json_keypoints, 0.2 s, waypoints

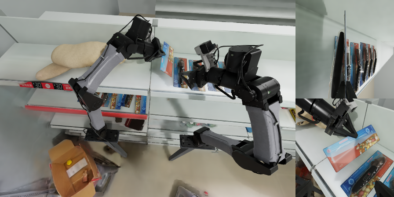R 187 -144 450, 63 65 -43, 71 -70 -1, 91. L 334 -42 397, 41 -73 -55, -1 -60 80, 2. Camera -195 4 842, 51 3 -86, 7 -100 1
{"right": {"points": [110.8, -221.0, 501.3, 147.4, -104.5, 450.7, 226.1, -182.6, 449.3]}, "left": {"points": [284.7, 45.8, 462.7, 333.4, -48.6, 405.8, 333.6, -35.5, 388.4]}}

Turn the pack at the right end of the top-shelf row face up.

{"right": {"points": [110.8, -220.9, 501.3, 147.1, -104.1, 450.7, 226.4, -182.8, 449.3]}, "left": {"points": [281.4, 49.0, 468.7, 330.1, -45.9, 413.0, 330.6, -34.1, 396.8]}}
